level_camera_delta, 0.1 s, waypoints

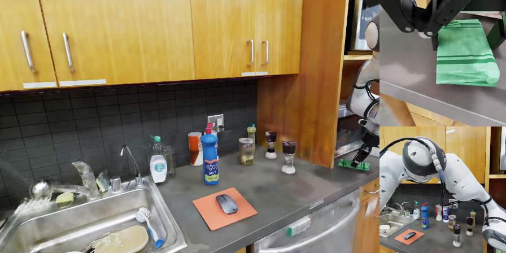R 760 415 822, -29 92 27, 72 2 70, 62. Camera 441, -2 21 98, 100 8 0

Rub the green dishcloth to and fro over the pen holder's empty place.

R505512513503500500460
